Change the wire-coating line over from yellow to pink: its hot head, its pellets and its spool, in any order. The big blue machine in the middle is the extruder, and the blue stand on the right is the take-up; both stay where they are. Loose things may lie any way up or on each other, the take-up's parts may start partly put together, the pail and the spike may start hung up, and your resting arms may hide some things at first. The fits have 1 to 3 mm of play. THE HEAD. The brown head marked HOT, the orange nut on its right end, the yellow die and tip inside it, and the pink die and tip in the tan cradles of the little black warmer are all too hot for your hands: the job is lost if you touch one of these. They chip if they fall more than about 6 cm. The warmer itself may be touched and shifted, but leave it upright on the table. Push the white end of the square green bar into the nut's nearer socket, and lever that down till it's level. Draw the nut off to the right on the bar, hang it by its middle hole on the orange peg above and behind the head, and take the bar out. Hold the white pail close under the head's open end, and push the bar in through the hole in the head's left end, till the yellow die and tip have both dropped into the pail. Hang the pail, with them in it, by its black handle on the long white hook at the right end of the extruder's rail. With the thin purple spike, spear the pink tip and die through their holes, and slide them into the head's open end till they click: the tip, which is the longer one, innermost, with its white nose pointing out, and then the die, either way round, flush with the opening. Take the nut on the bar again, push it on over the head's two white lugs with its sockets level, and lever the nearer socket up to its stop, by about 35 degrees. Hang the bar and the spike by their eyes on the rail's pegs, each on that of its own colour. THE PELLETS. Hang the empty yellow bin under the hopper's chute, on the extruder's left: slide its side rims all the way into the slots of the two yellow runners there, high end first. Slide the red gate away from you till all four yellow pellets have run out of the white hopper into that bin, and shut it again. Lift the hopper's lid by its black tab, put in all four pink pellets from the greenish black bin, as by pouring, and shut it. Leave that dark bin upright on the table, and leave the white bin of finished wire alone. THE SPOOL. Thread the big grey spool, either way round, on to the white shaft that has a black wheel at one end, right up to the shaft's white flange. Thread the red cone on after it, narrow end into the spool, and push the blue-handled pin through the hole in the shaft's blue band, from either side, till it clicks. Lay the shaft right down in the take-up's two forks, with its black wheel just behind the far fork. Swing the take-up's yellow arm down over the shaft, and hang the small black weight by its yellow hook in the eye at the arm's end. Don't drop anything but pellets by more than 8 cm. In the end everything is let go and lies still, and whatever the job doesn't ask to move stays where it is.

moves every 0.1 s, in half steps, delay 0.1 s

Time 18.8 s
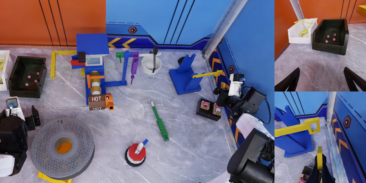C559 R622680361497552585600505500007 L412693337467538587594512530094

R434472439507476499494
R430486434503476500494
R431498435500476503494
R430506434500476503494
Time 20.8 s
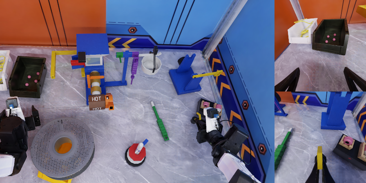C559 R594692332476549584596498529007 L412693337467538587594512530094

R483524493498492507494
R483518493498492507494
R483510493500492506494
R483508493500492506494
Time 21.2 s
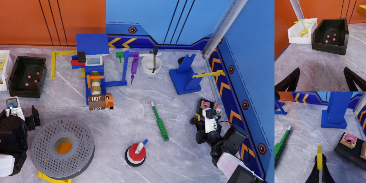C559 R594694332476549584596497529007 L412693337467538587594512530094

R482508494498492507494
R481510493498492507494
R485510495498494507494
R489508494498496507494
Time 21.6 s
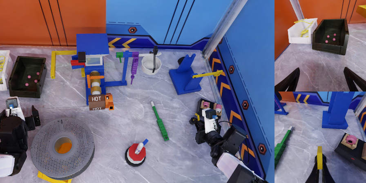C559 R592695332473549583595499531007 L412693337467538587595512530094

R495502497
hold
hold
hold
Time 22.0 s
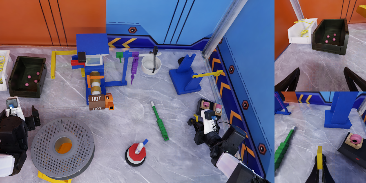C559 R591695331471548583594501533007 L412693337467538587595512530094

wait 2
R501508502497502500494
R501514502
R501516502496502498494
R504516502
R504518502498504494494
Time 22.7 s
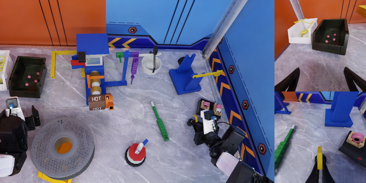C559 R591697331470549582594502533007 L412693337467538587595512530094

R504518502498504494494
R504520502498504494494
R507520502498504494494
R508518503500504494494
